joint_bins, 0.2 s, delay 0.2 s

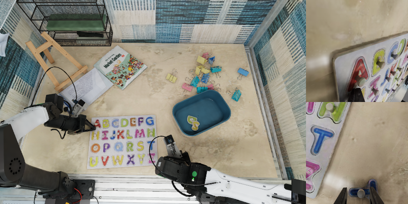R joints 72 68 26 -27 23 45, 132 -107 28, 46 20 -86, 38 -92 -1, 27. L joints 11 97 46 -45 39 9, 248 243 18, 3 -65 -76, 6 -76 65, 0. Camera 47 -41 791, 40 2 -92, 2 -100 -1

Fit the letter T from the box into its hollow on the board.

128 129 128 129 128 128 77 128 128 128 128 128 128 0
